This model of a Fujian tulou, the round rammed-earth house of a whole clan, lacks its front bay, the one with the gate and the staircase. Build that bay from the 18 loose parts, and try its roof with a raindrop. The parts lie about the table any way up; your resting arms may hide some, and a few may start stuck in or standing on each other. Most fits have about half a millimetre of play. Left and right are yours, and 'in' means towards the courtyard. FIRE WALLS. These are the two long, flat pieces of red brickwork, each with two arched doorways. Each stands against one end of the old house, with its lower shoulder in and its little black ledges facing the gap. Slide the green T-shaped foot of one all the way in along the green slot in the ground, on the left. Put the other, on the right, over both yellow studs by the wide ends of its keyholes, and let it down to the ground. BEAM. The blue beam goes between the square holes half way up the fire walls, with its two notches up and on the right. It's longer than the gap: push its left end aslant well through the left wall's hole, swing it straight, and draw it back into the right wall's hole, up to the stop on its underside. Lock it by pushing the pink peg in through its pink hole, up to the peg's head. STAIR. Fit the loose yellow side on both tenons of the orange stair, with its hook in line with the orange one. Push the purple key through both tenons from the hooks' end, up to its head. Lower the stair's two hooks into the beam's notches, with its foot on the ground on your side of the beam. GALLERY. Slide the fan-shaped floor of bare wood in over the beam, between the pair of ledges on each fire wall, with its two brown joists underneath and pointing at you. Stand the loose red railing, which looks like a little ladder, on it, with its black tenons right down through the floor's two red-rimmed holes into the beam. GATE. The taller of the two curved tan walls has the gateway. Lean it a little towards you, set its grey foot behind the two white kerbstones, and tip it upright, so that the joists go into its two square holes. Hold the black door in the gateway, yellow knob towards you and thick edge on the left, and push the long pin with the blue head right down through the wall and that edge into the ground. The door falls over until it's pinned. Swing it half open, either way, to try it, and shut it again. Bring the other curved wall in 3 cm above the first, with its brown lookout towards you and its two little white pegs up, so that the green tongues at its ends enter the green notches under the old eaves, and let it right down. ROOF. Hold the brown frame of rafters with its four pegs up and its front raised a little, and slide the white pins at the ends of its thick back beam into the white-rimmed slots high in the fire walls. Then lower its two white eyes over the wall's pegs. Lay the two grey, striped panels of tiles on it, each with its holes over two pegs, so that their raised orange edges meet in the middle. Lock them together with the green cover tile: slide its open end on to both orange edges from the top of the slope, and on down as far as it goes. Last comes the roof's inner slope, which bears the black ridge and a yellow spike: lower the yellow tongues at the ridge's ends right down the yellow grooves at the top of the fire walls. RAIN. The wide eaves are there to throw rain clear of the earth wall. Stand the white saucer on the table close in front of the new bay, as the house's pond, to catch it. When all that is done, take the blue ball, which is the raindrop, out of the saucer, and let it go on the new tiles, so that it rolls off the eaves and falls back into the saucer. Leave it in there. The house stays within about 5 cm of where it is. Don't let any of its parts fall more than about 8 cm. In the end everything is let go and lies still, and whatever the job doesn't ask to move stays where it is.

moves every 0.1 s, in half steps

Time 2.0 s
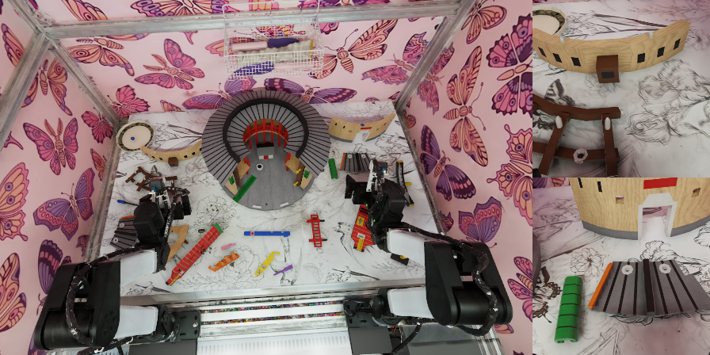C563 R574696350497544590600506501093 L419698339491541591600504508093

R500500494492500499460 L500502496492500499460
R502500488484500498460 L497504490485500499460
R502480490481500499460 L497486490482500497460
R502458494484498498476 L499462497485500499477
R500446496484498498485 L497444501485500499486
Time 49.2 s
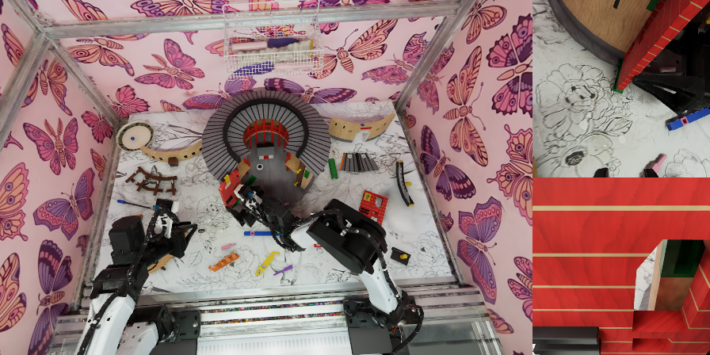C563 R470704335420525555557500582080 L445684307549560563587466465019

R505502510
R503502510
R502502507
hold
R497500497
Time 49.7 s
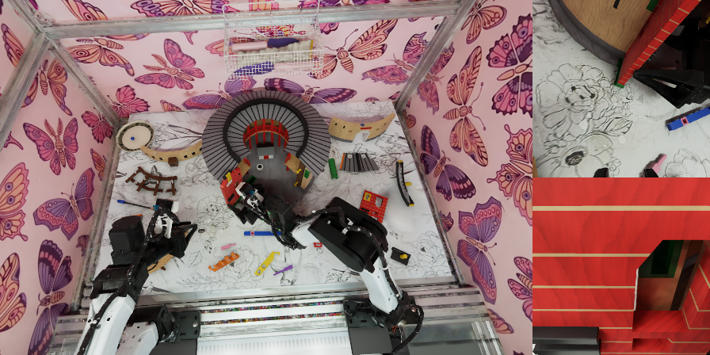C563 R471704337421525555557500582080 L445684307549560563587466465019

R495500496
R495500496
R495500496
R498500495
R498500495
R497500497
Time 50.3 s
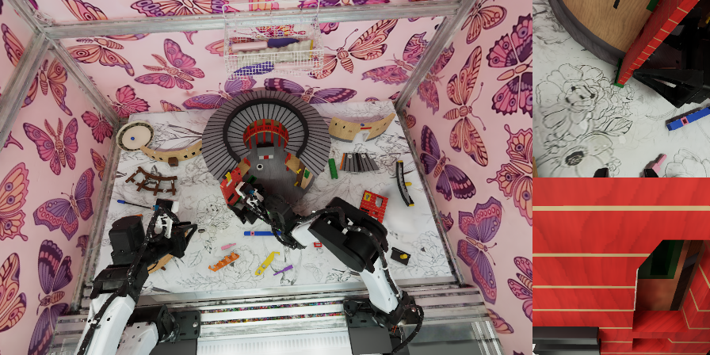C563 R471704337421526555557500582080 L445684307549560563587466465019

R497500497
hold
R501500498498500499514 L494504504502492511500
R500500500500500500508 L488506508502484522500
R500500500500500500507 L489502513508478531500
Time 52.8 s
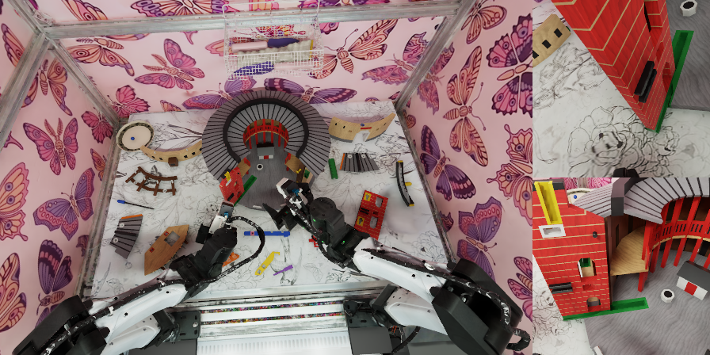C563 R504675326434532568571498570088 L462694317498550587593533483000

R558472483488512493500 L499538532509494499500
R552476487488512493500 L498538527506494500500
R552466487489512494500 L497542525504496501500
R552458487491512496500 L497540525502496501500
R547458490493512497500 L496536522
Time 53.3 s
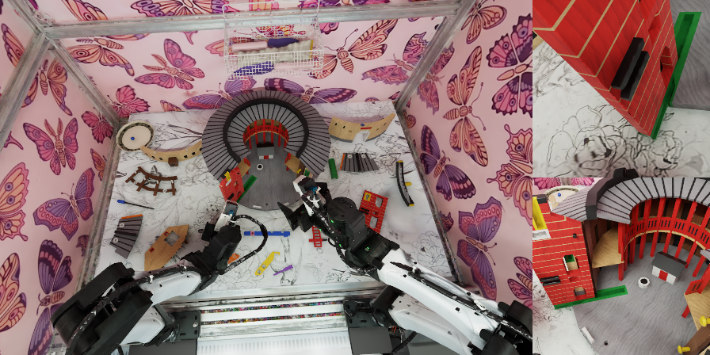C563 R514666323440536572576498565088 L463705321496551586592535484000

R549450489493512497500 L495538519
R549450489491512496500 L497534520504496500500
R549454489491510496500 L496532518
R550450487492510499500 L493516512
R550450487492510499500 L494500511505496498500
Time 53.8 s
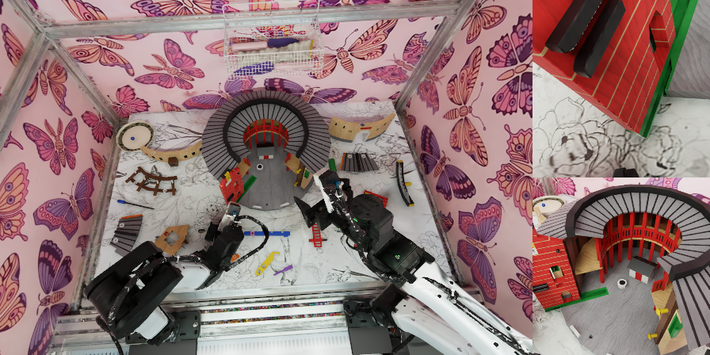C563 R525653321446537576581498558088 L463712323495552586592536484000

R548450486492510499500 L492492510505496498500
R545440487496510500500 L491496507
R538440489497508501500 L490498505
R533446491499508504500 L490498505
R526456495499506504500 L490500503
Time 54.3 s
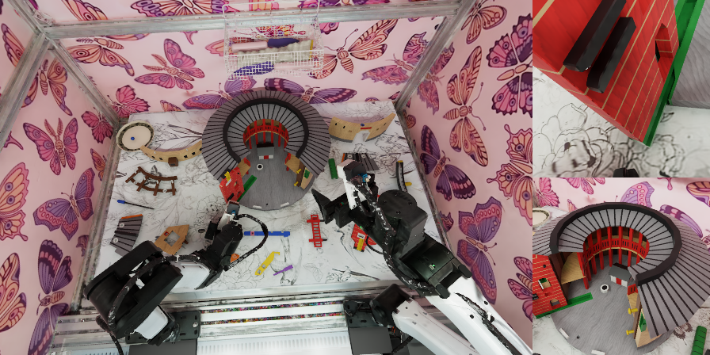C563 R534641319452536580586498552088 L463711324495550586592535485000

R521466495 L493500502
R516470497499502504500 L496502500
R512470496 L496502499
R506472496500500504500 L496502499
R502472494 L496502499
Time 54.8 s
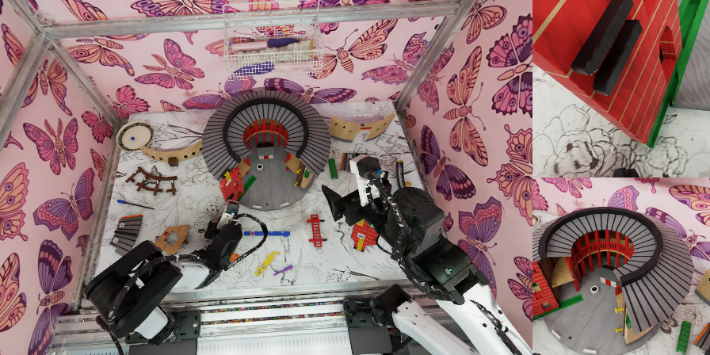C563 R538636319456536582588498548088 L463711324495550586593535485000

R501474496 L496502499
R503474497502500505500
R503474499
R501476498
R498480499
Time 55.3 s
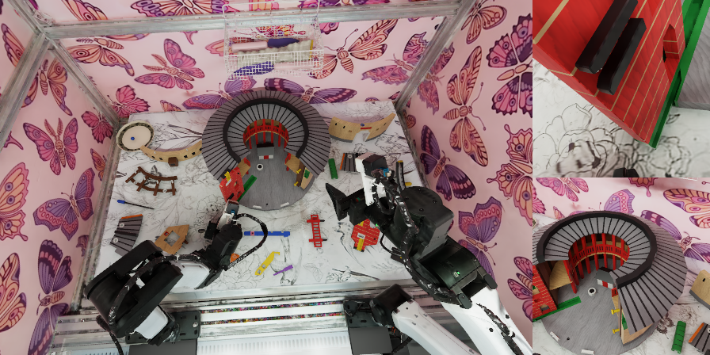C563 R540633319458536583589498546088 L462711324494550587592535486000

R496484500
R492486499502496505500
R492486499502496505500
R492486499502496505500
R492486499502496505500
R492486499502496505500
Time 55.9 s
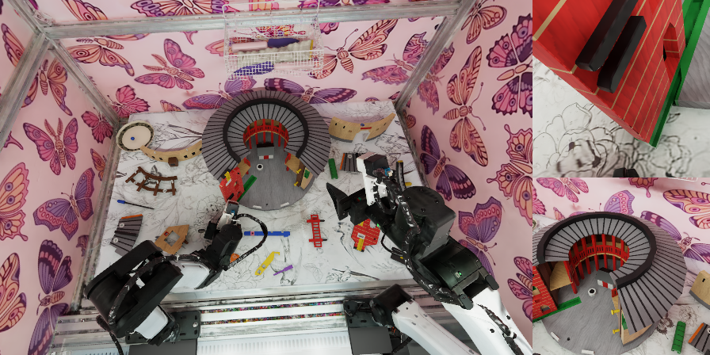C563 R540633319457535583589498546088 L462711324494550586592536486000

R494488500
R496492500
R497496503
R499496504
R499496502
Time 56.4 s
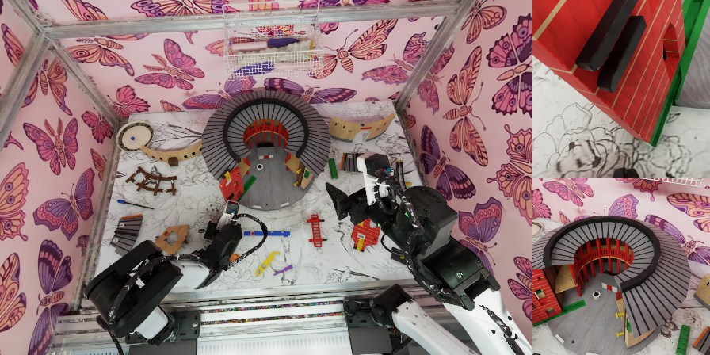C563 R540632318455534583588500548088 L462711324494550586592536486000

hold
hold
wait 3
L502502505
L505502508
L510502514497500501500
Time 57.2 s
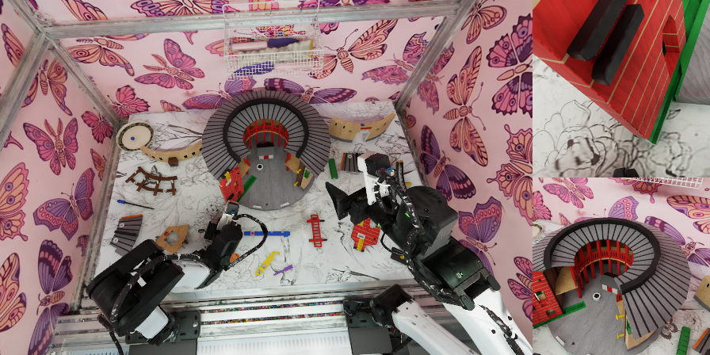C563 R540631319455534583588500548088 L462713324493551586592536486000

L513496522
L519490529
L519490529
L523494530
L525494535
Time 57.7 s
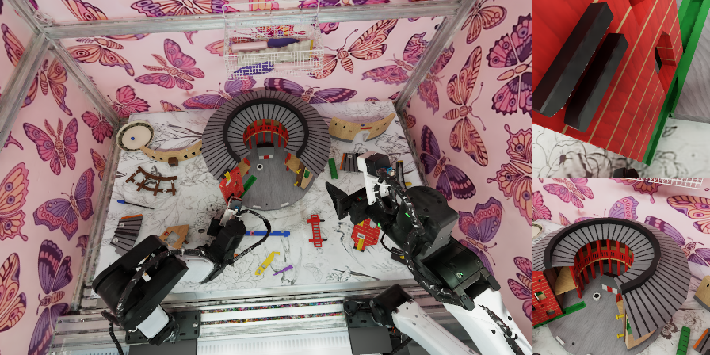C563 R540631319455534583588500548088 L464713328492551585592537486000

L530492539
L531492542
L533490542
L533490542
L532490540
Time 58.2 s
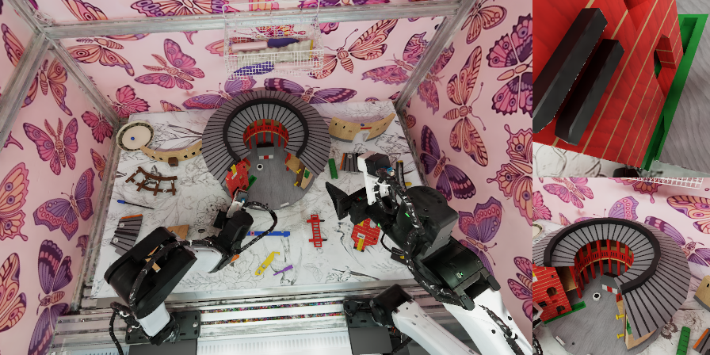C563 R540631319455534583588500548088 L468713334492551585592538486000

L530490539
L526490533
L523492530
L522492526502502494500
L522492526502502494500
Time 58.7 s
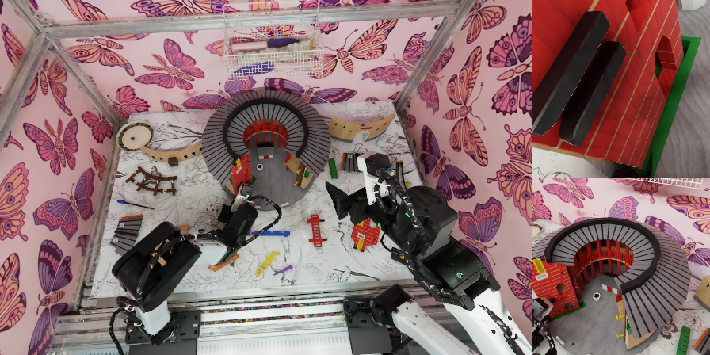C563 R540631319455534583588500548088 L471713338492551585592538486000

L524486522505502493500
L525480520505504491500
L525478518505504491500
L528478517508506490500
L528478517508506490500
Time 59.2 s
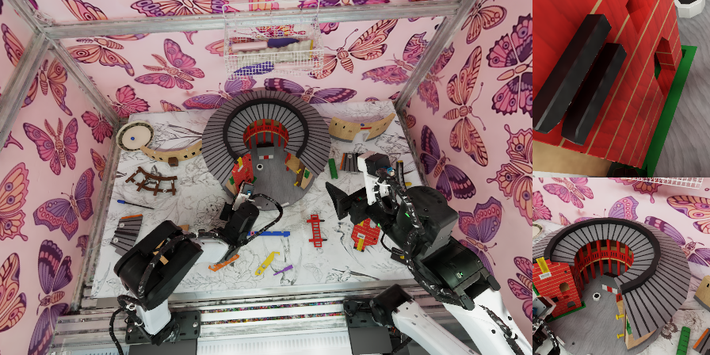C563 R540631319455534583588500548088 L472712339492551586592537486000

L526478516506504489500
L514482507505504491500
L508486501505502493500
L506488496504502495500
L503488493504502495500
L499486491504502495500
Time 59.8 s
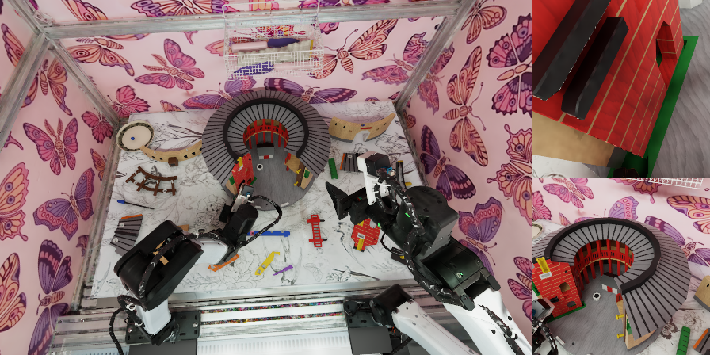C563 R540631319455534583588500548088 L471714338492552585592538486000

L498482493504502495500
L500478494507502494500
L501472496507500492500
L506470500507500492500
L509470505507500492500
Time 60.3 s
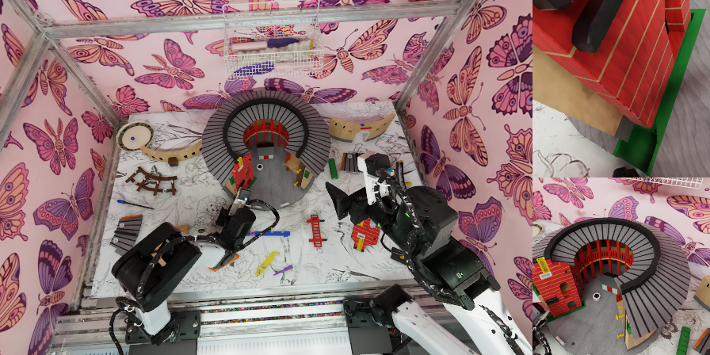C563 R540631319455534583588500548088 L469715335491553584591539485000

L510472508507500492500
L511474506507500492500
L511474506507500492500
L511474506507500492500
L509476505507500492500
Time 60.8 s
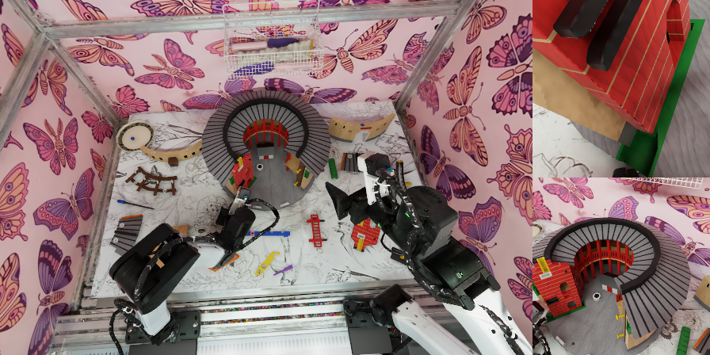C563 R540631319455534583588500548088 L469713336492552585592538486000

L507482505507500494500
L506492502
L504498500
hold
hold
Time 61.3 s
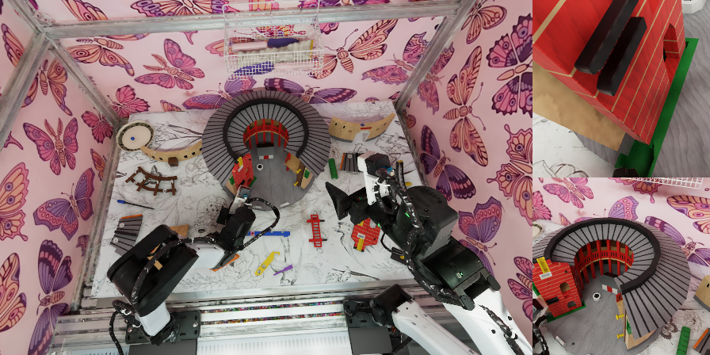C563 R540631319455534583588500548088 L470711336493550586593535487000

hold
hold
L496502500
L495502502
L495502502
L495500502
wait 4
L502502505
L507502509
L510502514
L512502519497502501500
L515502523
L513508522
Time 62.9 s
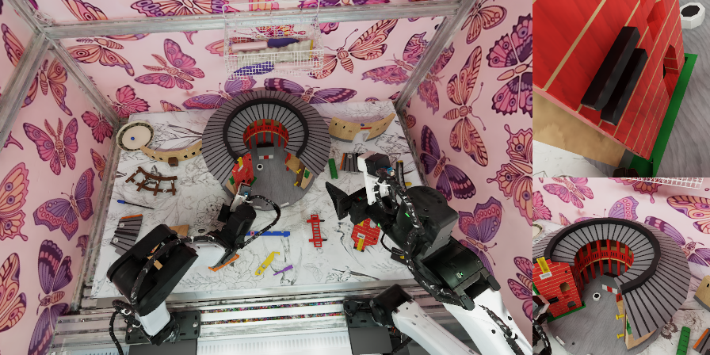C563 R540631319455534583588500548088 L472709338494548587593535487000

L513514518494502504500
L513518516494502504500
L514514514496502500500
L517508513498504499500
L518504509
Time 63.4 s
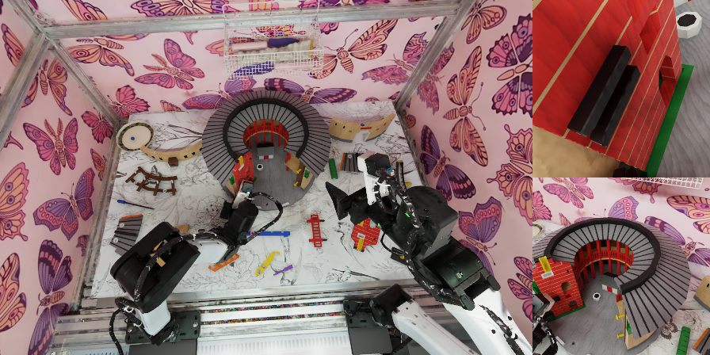C563 R540631319455534583588500548088 L473709340494548587593535487000

L520502510499504497500
L518504509
L516506508
L507510498
L501512492497504501500
L498514489
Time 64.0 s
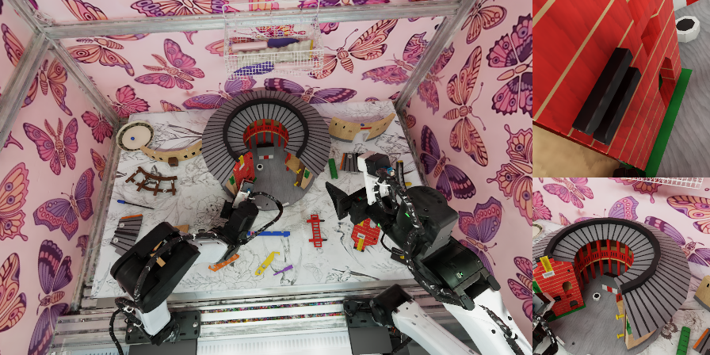C563 R540631319455534583588500548088 L473709340494548587593534487000

L494514483495502502500
L495510485
L495506485
L493504485
L494500487498502499500
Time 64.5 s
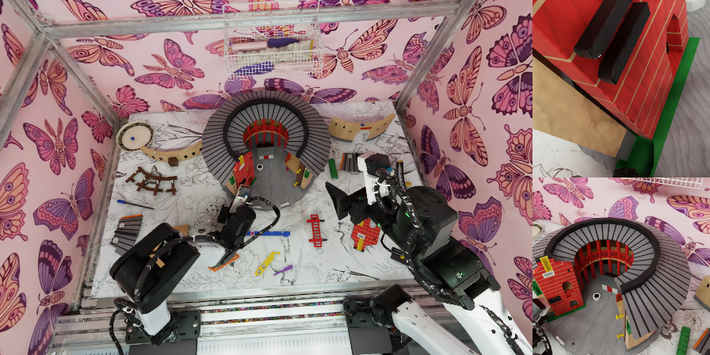C563 R540631319455534583588500548088 L470712337493551586592536486000

L498496493
L503492497
L505494498
L506496500
L506496500
L506496500
L506496500
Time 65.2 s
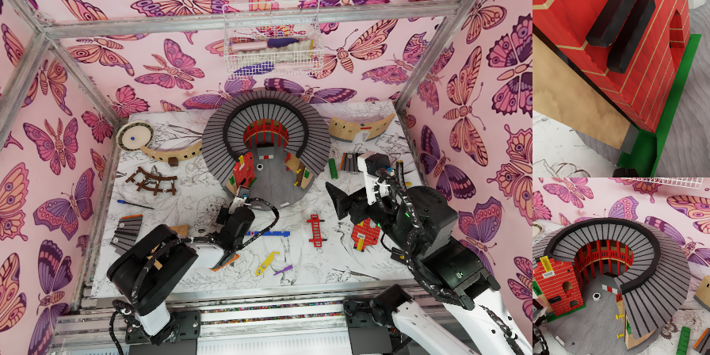C563 R540631319455534583588500548088 L470712336493551586592536486000

L504498500
hold
hold
hold
R511522500488506498500
R520546497477512498500
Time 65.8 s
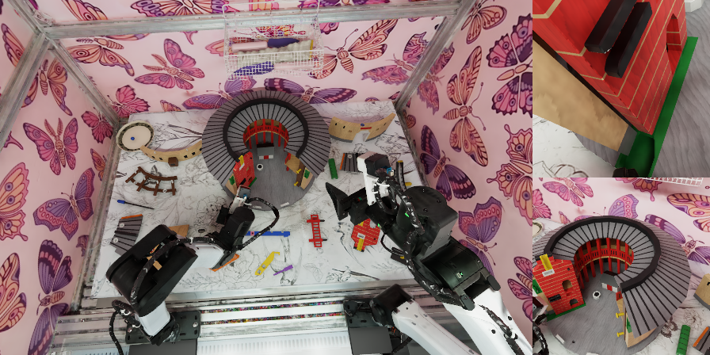C563 R540632318456536582588500547088 L470712336494551586592535485000

R535566498466518500500
R545576500461524500500
R551588502457526501500
R547598500453526500500
R548602499451526499500
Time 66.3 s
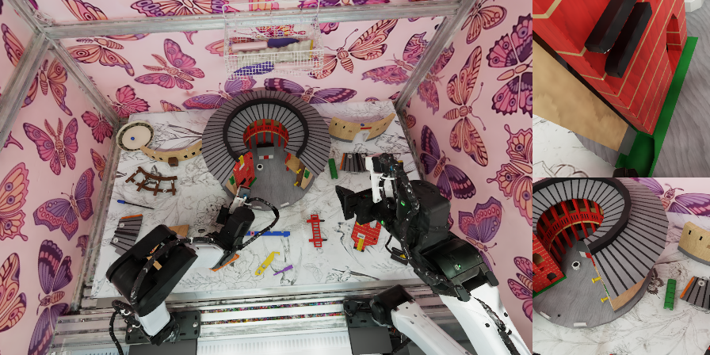C563 R549644320469553579595508531088 L470712336494551586592535485000

R546604496451526499500
R546604496451526501500
R547602494451524501500
R545602493451524501500
R543600493452524501500
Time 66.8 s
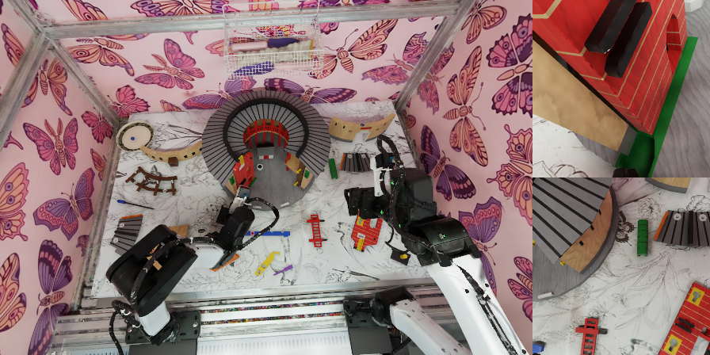C563 R560662322484575564599512510088 L470712336494551586592535485000

R526572488465516502500
R528570489467516503500
R533574491464520504500
R529566492469516503500
R530574488465518502500
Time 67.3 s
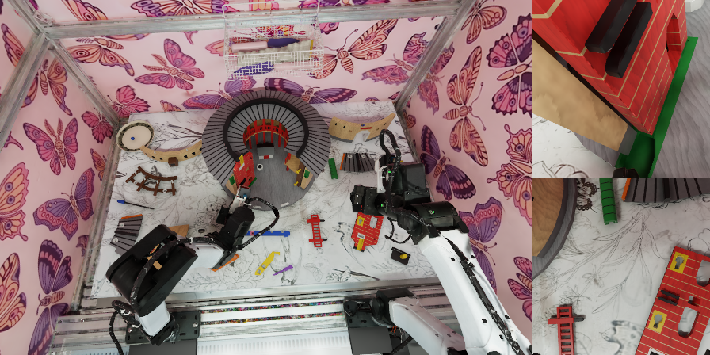C563 R567674322492586550599512495088 L470712336494551586592535485000

R530574488463520503500
R523562489469516503500
R530568488465518502500
R532566489465520502500
R528556489470516501500
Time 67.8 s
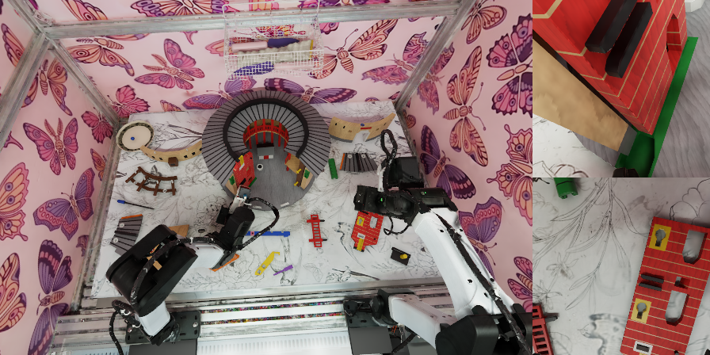C563 R573687322497595532598510481088 L470712336494551586592535485000

R529560490468518501500
R531552492470518500500
R530546494472518500500
R527544491472516500500
R522536491477514500500
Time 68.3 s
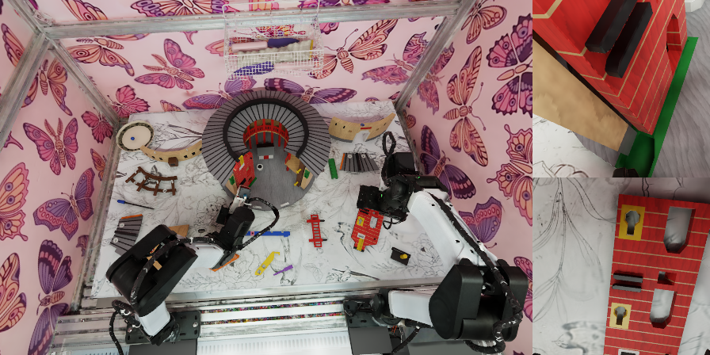C563 R578696323498599517595506470088 L470712336494551586592535485000

R522534491477514500500
R519530490479512499500
R515526489482510497500
R513520488484508498500
R515520489484508498500
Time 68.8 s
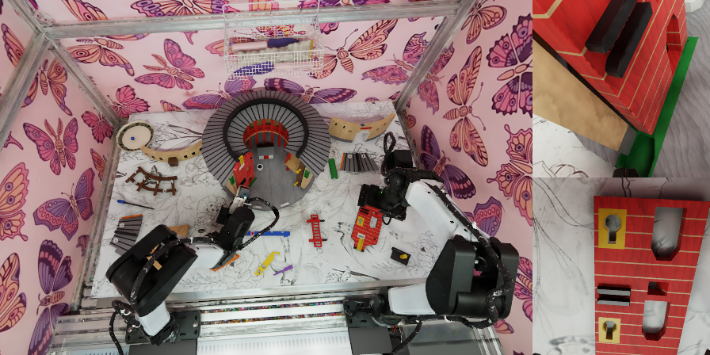C563 R581701324499600509594504465088 L470712336494551586592535485000

R516520487484508498500
R515520484484508498500
R515520484484508498500
R512514485485506499500
R508510484488504498500
